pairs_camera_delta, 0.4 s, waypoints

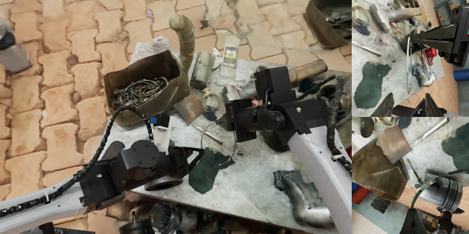R 120 14 626, -53 8 85, 14 99 -1, 3. L 47 89 583, 82 -20 54, 54 -7 -84, 43. Camera 776, 0 -45 -89

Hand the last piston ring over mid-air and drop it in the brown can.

R: position x=+0 y=+1 z=+1 rotation rx=-0.2 ry=+0.0 rz=+0.0 grip=-3 | L: position x=+15 y=-6 z=+6 rotation rx=+0.5 ry=+0.9 rz=-0.4 grip=+1
